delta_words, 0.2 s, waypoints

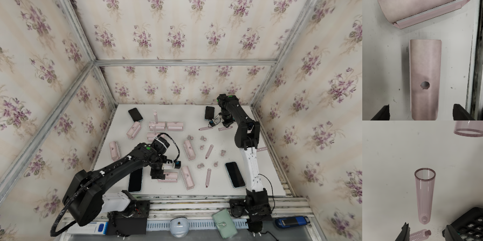R 323 818 640, 25 97 6, -25 1 97, 39. L -84 783 291, 25 97 0, -2 1 -100, 67. Camera 875, 1 77 63, 100 -1 0

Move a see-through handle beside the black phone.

R right 0 open 1 L right 1 up 1 near 5 tipnear 1 close 1
